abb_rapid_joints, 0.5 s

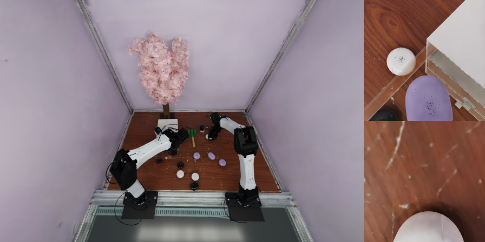R joints 14 130 99 -54 -8 -55, 430 -172 15, 4 16 -99, 94 -35 -1, 39. L joints -44 93 76 -71 -42 -88, 285 186 171, 47 47 -75, 71 -71 0, 48. Camera -116 50 876, 64 2 -77, 1 -100 -1
T_ROB_R: MoveAbsJ [13.9,129.6,98.8,-54.3,-7.9,-55.4], vmax, fine, tool0;
T_ROB_R: g_MoveTo 38.7;
T_ROB_L: MoveAbsJ [-44.2,93.1,75.6,-71.4,-41.7,-88.3], vmax, fine, tool0;
T_ROB_L: g_MoveTo 48.0;

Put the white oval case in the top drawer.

T_ROB_R: MoveAbsJ [16.5,124.8,103.4,-63.3,-7.7,-52.7], vmax, fine, tool0;
T_ROB_R: g_MoveTo 30.7;
T_ROB_L: MoveAbsJ [-58.2,83.9,74.0,-82.5,-43.5,-95.0], vmax, fine, tool0;
T_ROB_L: g_MoveTo 47.9;
